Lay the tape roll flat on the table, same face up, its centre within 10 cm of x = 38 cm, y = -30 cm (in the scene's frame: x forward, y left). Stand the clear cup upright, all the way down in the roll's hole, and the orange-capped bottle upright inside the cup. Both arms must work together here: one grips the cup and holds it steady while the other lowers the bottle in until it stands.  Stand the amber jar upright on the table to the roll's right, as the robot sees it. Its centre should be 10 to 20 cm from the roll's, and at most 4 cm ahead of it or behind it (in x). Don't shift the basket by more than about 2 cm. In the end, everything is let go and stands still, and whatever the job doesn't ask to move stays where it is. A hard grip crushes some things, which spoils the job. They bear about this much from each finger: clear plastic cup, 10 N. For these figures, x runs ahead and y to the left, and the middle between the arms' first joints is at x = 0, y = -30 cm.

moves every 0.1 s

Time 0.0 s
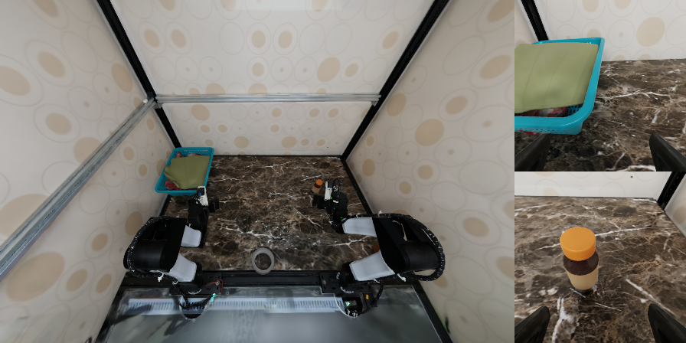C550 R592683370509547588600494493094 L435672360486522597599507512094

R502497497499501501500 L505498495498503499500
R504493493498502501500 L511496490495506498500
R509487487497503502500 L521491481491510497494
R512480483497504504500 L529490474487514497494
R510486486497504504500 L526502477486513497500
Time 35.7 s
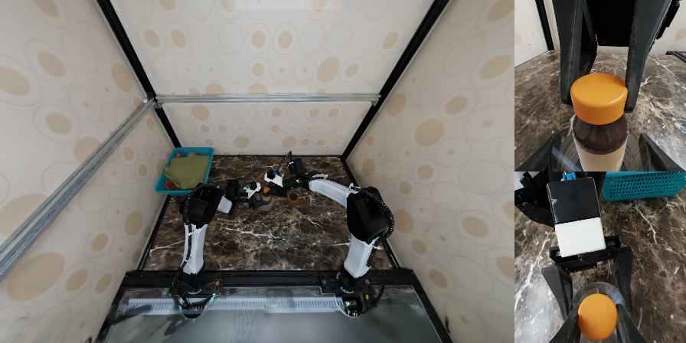C550 R512668362417555503506504600032 L513679362598513514515499401074

R498515501
R498512502
R498508502
R498508502
R498508501
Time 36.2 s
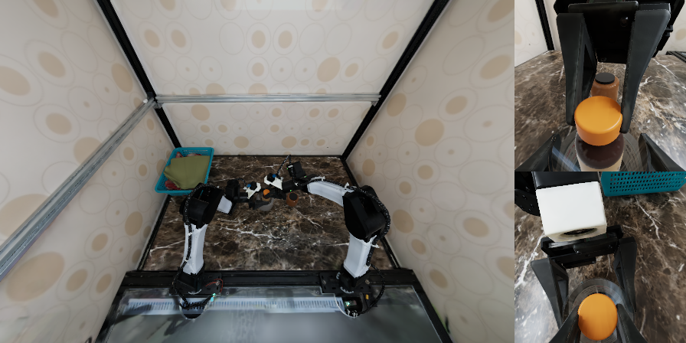C550 R512672363417555503506503600032 L513679362598513514515499401074

R499509501
R499509500
R499510500
R499508500
R499505500
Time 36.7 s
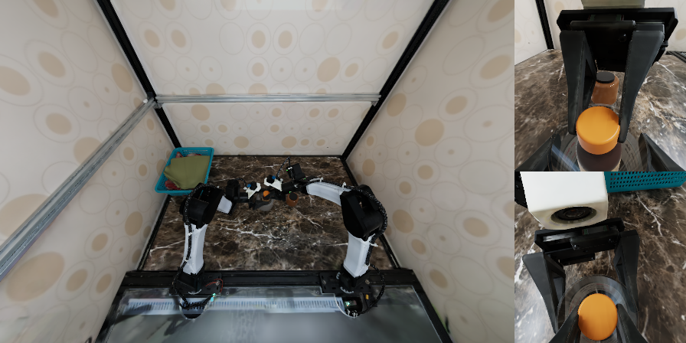C550 R512675363417555503506503600032 L513680362598513514515497401073

R499502500
hold
L501494501503501498500
R499502499500501500514 L501494501503501499500
R499501499500501500510 L501494502503501499500
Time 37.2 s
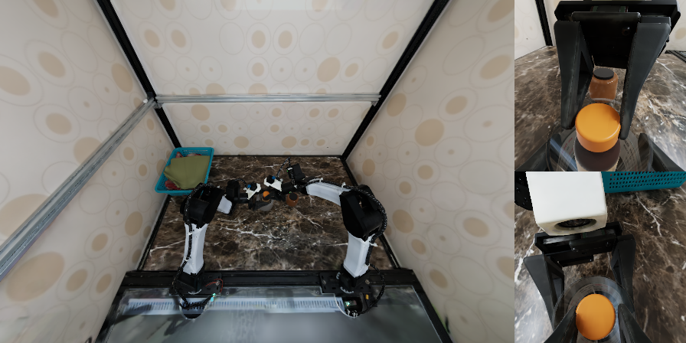C550 R511675363416554504506502600041 L513681361598514514514496401073

R500501500500500500505 L501494501
R501502499 L501494501
R502502499 L501495501
R502502499 L501495501
R502502499 L501495502
R502502499 L501495502
R502501499 L500495502
R501501499 L501495502
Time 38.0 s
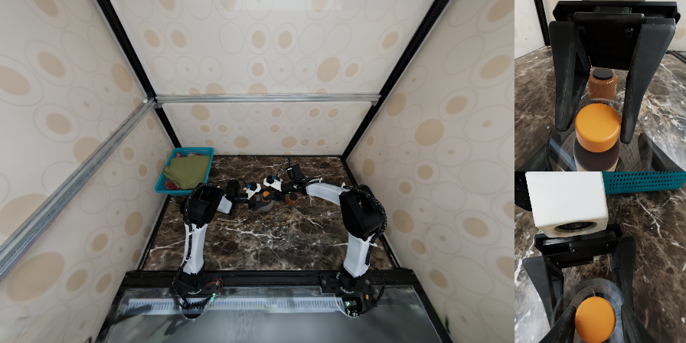C550 R511675363416554504506502600043 L513681361598514513514496401072

L501495502
L501495502
L500495502
L500496502
L500496501
L501496501
L500497501
L500497501
L500497501
L500497501
L500497501
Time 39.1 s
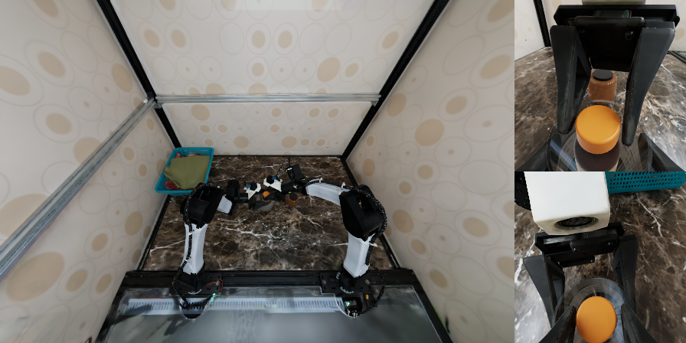C550 R511676363416554504506503600043 L513680361598514513513496401072

L500497501
L501498501
L500498501
L500498501
L500498501
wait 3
R501491501 L500499500500499499522
R500482501 L500499500500499499522
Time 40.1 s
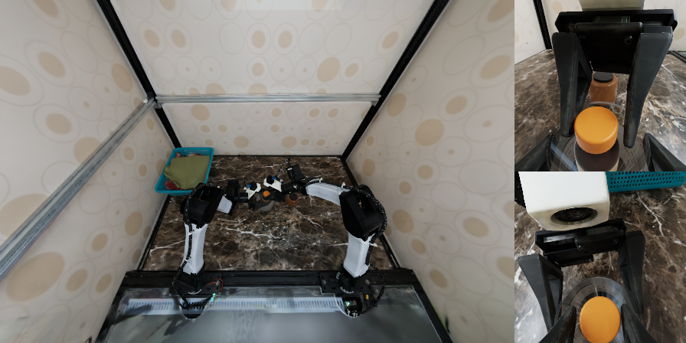C550 R511676362416555503506503600043 L513680361598513513513498401082

R505469501501502500500 L500500500499499500512
R509456502502503501500 L499503500497499501500
R520452503504506502517 L499504499496499501500
R529452505505509503517 L499504499496499501500
R532462505504510502510 L499504499496499501500
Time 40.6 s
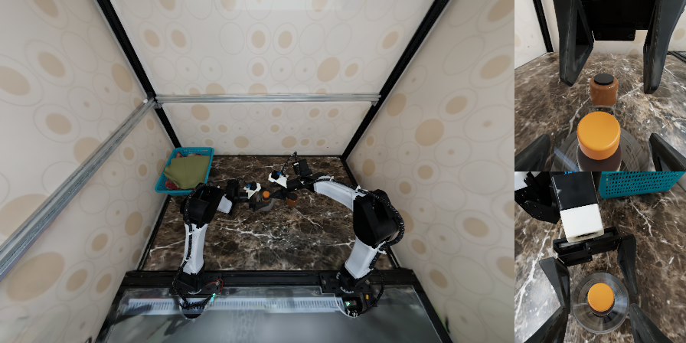C550 R518664362417556508512504599059 L513679362598512513513500401094

R535472501502511501515 L498504499497499501500
R535478499501511501515 L496503499
R532480498501510501508 L496502499
R534476500502511501514 L488499498
R535474500502511502513 L479495497
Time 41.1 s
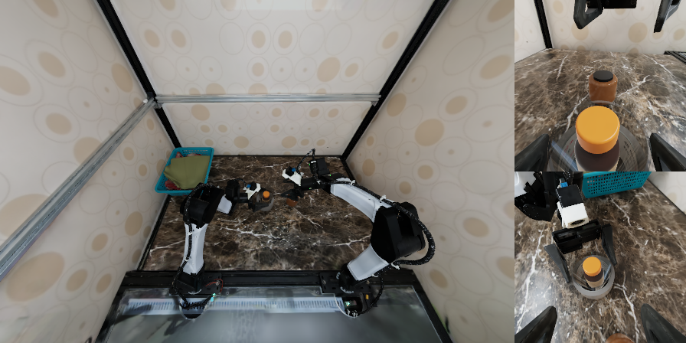C550 R533657361420556519526504597083 L512680361598513514514496401094

R531477500502510502507 L476493497
R527480500502509501507 L471487495
R522482499502507501507 L467485492503502500500
R514488499501505501500 L462482490502498502500
R507491500502503501500 L459479490502495504500
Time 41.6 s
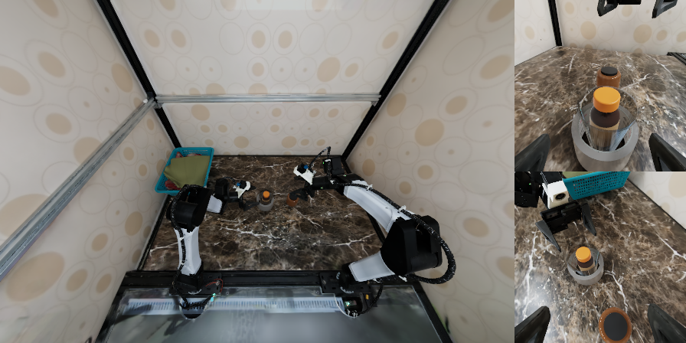C550 R543652361422556528536503593093 L499675361597515519520496402094

R502493502 L467482489501495504500
R500494502 L472485490500494505500
R500493503 L476491490498494506500
R500492503503501502500 L478494492497493506500
R500492503503501502500 L480495495498493506500
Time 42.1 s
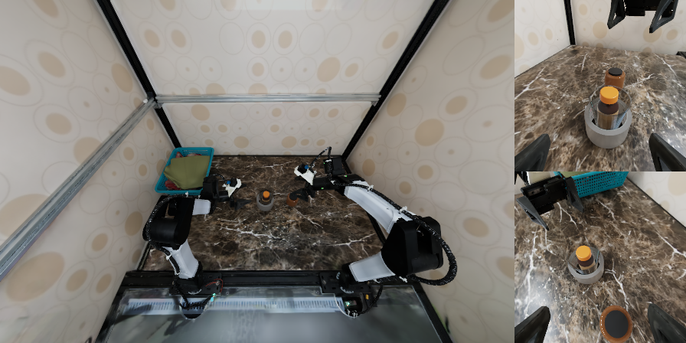C550 R543652360422556528536504593093 L488667359594519529530498404094

R500493503503500501500 L483499495498494505500
R500495503 L488504496498496504500
R499497503 L490503496498496503500
R499497502 L491502497499497503500
R499498502 L490499497500496503500
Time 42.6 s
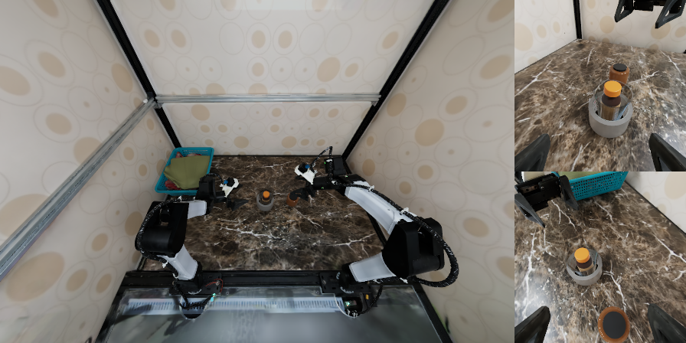C550 R543651361422555529537503593093 L485666358591524533535496406094

R499498501 L489496498500496503500
R499498501 L489497497500496503500
R499498501 L490498497500497503500
R499498501 L493501497
R499498501 L496503497
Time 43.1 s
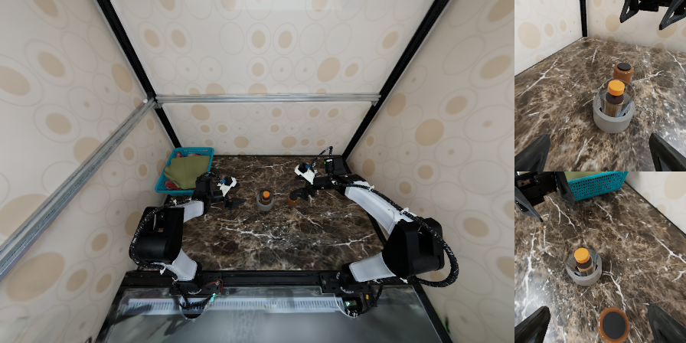C550 R543651361422555530537502593093 L482664358589526537539496408094

L497503498
L497502498
L497501498
L498501498
hold
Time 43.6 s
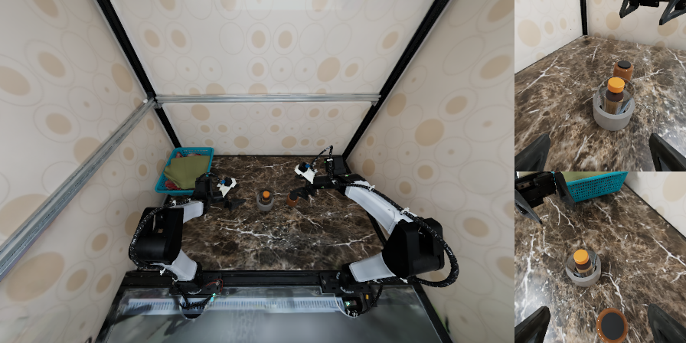C550 R543650362422555530537502593093 L481665357589527537539497408094

hold
hold
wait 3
R500502500
R500502500
hold
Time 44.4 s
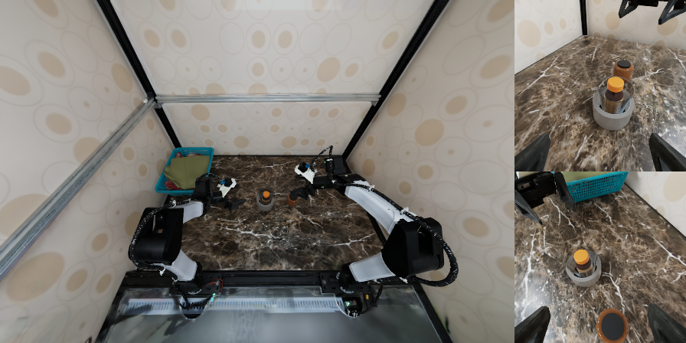C550 R543650362422555530537502593093 L481665357589527537539497408094

hold
hold
hold
hold
hold
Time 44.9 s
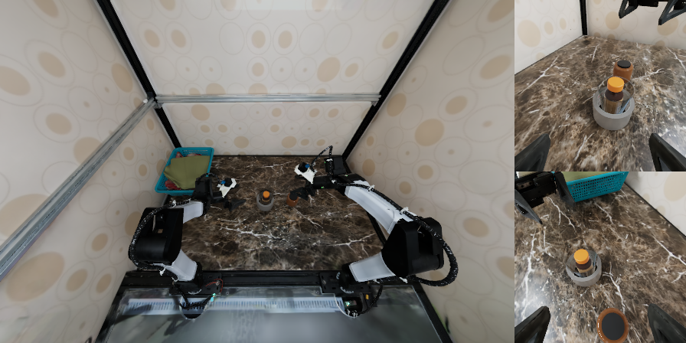C550 R543650361422555529537502593093 L481665357589527537539497408094

hold
hold
hold
hold
hold
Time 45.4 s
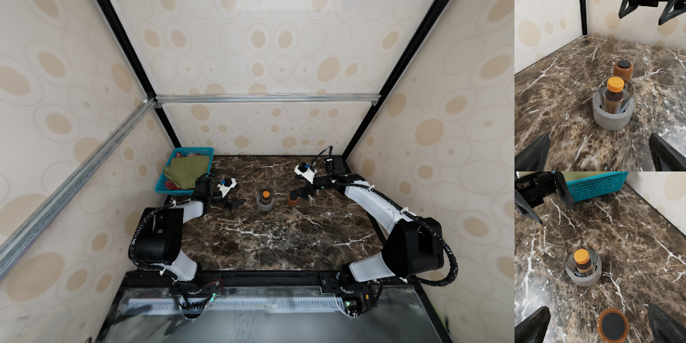C550 R543650361422555529537502593093 L481665357589527537539497408094

done
